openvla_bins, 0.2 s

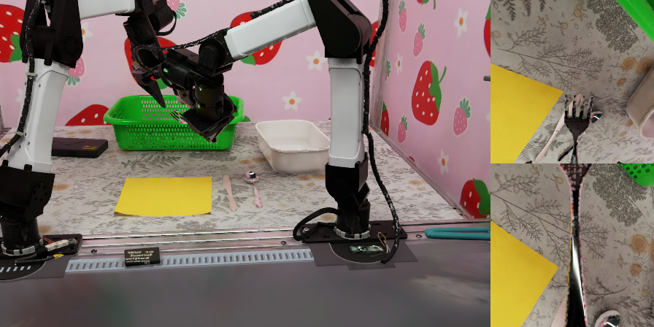R -78 -64 1209, -4 53 85, 74 -55 38, 12. L -175 -155 1259, 35 83 44, 75 -52 40, 49. Camera 514, 0 -93 -37

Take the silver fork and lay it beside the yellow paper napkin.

128 129 129 128 128 127 0 135 139 136 130 131 130 126
